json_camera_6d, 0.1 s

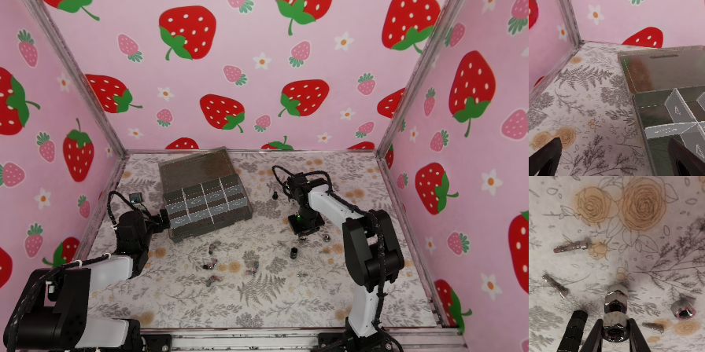R 132 194 920, 0 64 77, 94 -26 21, 25. L -389 119 917, -21 -45 87, 98 -15 15, 95. Camera 892, 0 -63 -78
{"right": {"position": [0.132, 0.194, 0.920], "rotation": [-0.331, -0.723, 0.606, 0.944, -0.257, 0.209], "gripper": 0.025}, "left": {"position": [-0.389, 0.119, 0.917], "rotation": [-0.067, -0.881, -0.468, 0.976, -0.155, 0.152], "gripper": 0.095}}

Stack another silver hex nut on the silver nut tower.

{"right": {"position": [0.131, 0.198, 0.926], "rotation": [-0.329, -0.724, 0.606, 0.944, -0.253, 0.211], "gripper": 0.014}, "left": {"position": [-0.389, 0.118, 0.917], "rotation": [-0.065, -0.881, -0.469, 0.976, -0.153, 0.153], "gripper": 0.095}}
